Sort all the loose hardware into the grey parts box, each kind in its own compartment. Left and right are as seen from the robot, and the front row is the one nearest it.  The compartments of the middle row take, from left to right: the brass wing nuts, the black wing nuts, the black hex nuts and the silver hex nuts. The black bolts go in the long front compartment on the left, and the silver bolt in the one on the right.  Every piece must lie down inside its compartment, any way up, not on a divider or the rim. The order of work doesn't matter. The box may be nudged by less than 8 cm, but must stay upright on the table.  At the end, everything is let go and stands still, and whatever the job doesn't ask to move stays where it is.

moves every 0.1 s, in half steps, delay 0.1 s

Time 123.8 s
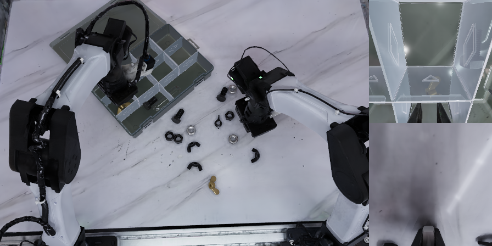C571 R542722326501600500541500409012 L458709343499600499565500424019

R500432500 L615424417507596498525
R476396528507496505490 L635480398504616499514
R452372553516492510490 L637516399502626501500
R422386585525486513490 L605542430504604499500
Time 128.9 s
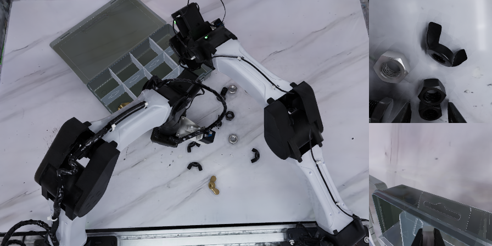C571 R495714380468583545558555439012 L489723320500600500474500403043

R502498501500500500506 L498498499500498500465
R500462500500500500505 L500498500500498500481
R503430497 L498496499500498500486
R524388487496502499500 L498464499500498500486
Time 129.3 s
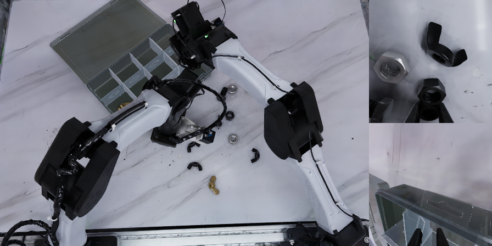C571 R494707381467582547557557440018 L489723320500600500474500403023

R548372472492506497500 L498432499500500500486
R603422440471512486534 L496380518504506499490
R649452418457516477534 L498334544512514496490
R676478407450522474519 L490342596522526493490
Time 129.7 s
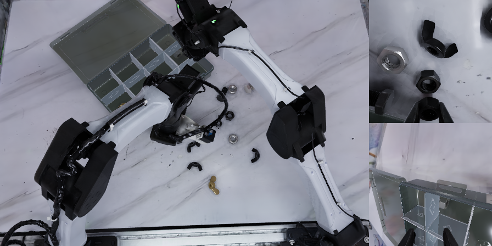C571 R503698377473588540557548434051 L490713322499600499471499404023

R685506399447524471500 L473376633523534495490
R681532393444524472500 L456426656521538501490
R671544392446522473500 L456468665517544506490
R646562409455518478500 L463500661517546506490
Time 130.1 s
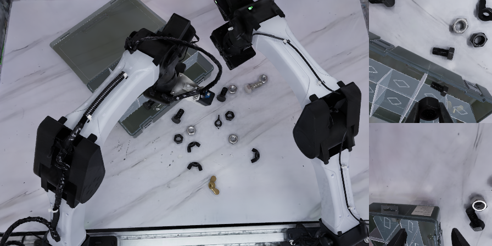C571 R531703365491598517552520417052 L488697347506599513458515410023

R625574427466516482500 L473508662522546503490
R576576452479508488500 L483534615521536501490
R537574473490502492500 L493558569515528499490
R513552486 L498572525506518500490
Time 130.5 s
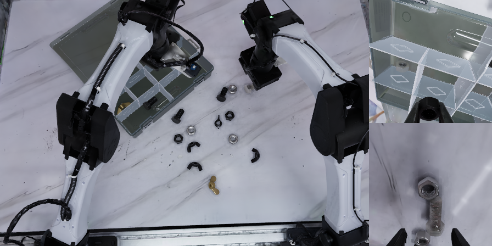C571 R547716357498600501544502410052 L483705367506598518444519420023

R510548482496496494500 L504568520507512498490
R511532481494498494500 L505552521508506496490
R510520482494496494500 L503540516506504496490
R512518479492496493500 L505520517506502496490
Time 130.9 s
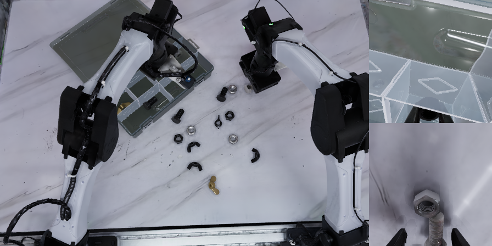C571 R546720358497600504544505410052 L483717366506598517439517422023

R512518477492498493500 L506506515506502496490
R513518475490498492500 L506498515506500496490
R514518473490498492500 L504498512
R513514475490498492500 L504498508
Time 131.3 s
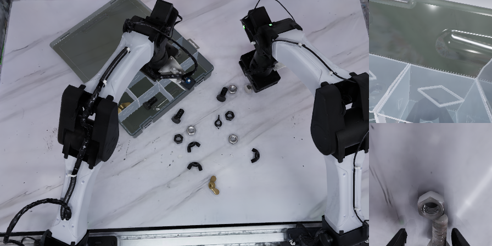C571 R547721358498600504544504411052 L483718367506598518439518423024

R509510480491498495500 L502498507
R505504487495498496500 L502498505
R501502492 L501498503
R500500494
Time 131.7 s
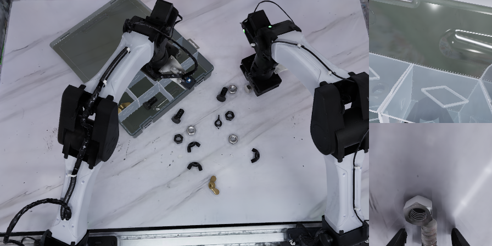C571 R548722356500600501545500411052 L484718368507598519439519423024

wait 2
L499496502
L499496502
L499496502
L499496502
hold
L499496502500500500514
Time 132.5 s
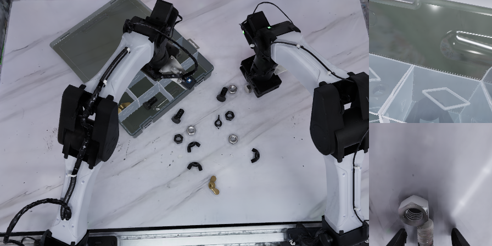C571 R548723355501600500545500411052 L484718368507598519439520423024

L497496501500500500507
hold
hold
hold
